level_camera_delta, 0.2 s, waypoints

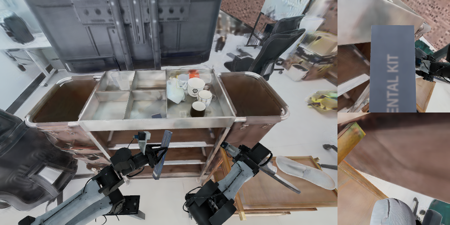R 383 703 330, 29 70 65, 47 -70 54, 32. L -33 563 283, 84 11 53, 50 -53 -68, 34. Camera 958, -1 75 66, 100 2 0

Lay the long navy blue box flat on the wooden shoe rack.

R534512499504501496468 L501502500501500500466
